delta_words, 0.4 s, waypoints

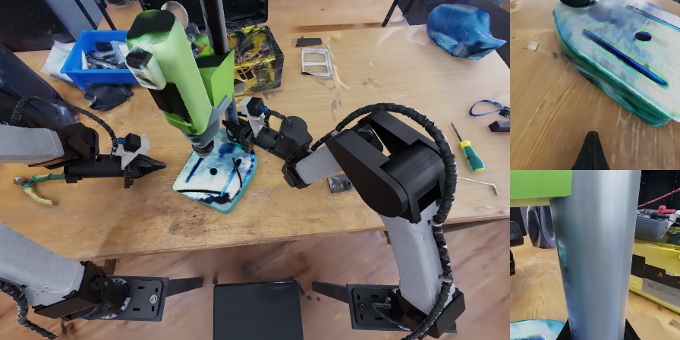R -72 456 363, -86 -7 50, 51 0 86, 31. L -265 528 263, 83 50 25, 30 -2 -95, 0. Camera 557, -1 90 43, 100 1 0

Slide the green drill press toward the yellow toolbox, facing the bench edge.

R up 1 near 1 ccw 1 open 15 L right 7 down 1 near 4 tipaway 0
